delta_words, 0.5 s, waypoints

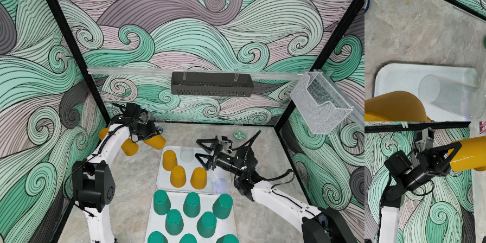R 71 584 403, -86 1 51, 0 100 -2, 92. L -121 670 556, 56 72 41, 79 -61 -1, 11. Camera 852, 1 72 69, 100 -1 0

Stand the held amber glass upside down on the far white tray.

R right 0 tipaway 0 open 1 L right 35 up 83 near 52 tipright 29 close 11
